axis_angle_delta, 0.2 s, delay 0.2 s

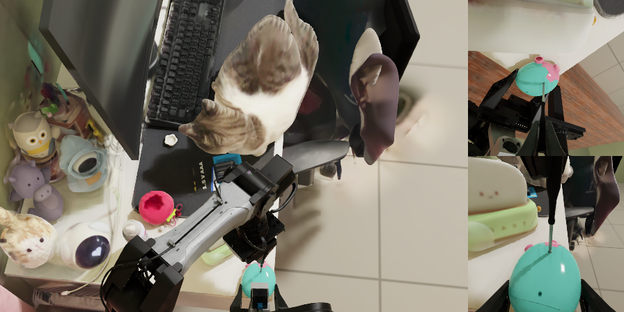R 154 -54 14, 94 -11 -32, -12 -99 0, 69. L 199 -58 112, -26 -13 -96, 52 -85 -3, 8. Camera -115 27 1219, 43 -5 -90, -11 -99 0

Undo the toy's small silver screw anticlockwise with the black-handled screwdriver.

right position: 0.0 0.0 0.0; rotation: -0.51 -0.71 0.50 0.1; gripper: 6.3
left position: 0.1 -0.3 -0.5; rotation: 0.01 -0.03 -1.00 18.2; gripper: 0.0
